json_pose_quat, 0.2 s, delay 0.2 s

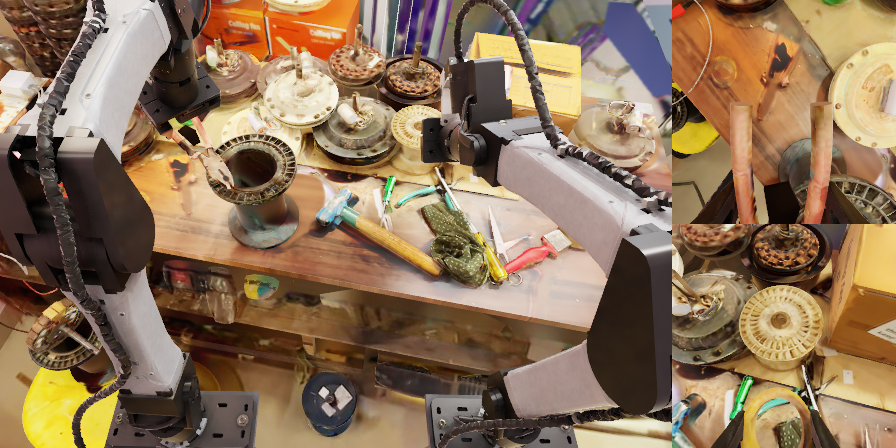R 411 -158 171, 73 4 -68, 6 -100 0, 40. L 391 252 213, 24 23 -94, 66 -75 -1, 55. Camera -102 11 686, 55 0 -84, 1 -100 1
{"right": {"position": [0.411, -0.158, 0.171], "rotation": [0.011, -0.916, -0.027, -0.400], "gripper": 0.040}, "left": {"position": [0.391, 0.252, 0.213], "rotation": [0.064, -0.923, -0.346, -0.155], "gripper": 0.055}}

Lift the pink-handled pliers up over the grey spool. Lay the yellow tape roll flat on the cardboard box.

{"right": {"position": [0.462, -0.188, 0.214], "rotation": [-0.002, -0.914, 0.004, -0.407], "gripper": 0.000}, "left": {"position": [0.370, 0.246, 0.241], "rotation": [0.084, -0.880, -0.426, -0.192], "gripper": 0.014}}
